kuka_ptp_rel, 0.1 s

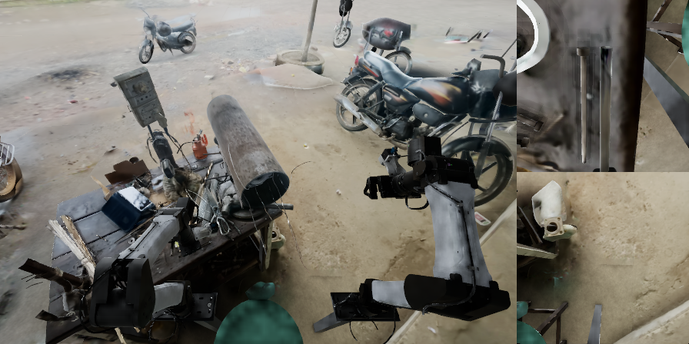R joints -12 77 97 -85 -7 -12, 273 -347 302, 44 3 -90, 3 -100 -2, 95. L joints 0 73 41 -58 0 60, 182 307 56, 0 -1 -100, -87 -49 0, 4. Camera -124 41 850, 66 1 -75, 0 -100 -2

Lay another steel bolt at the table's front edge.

L: GRIP(0.0)
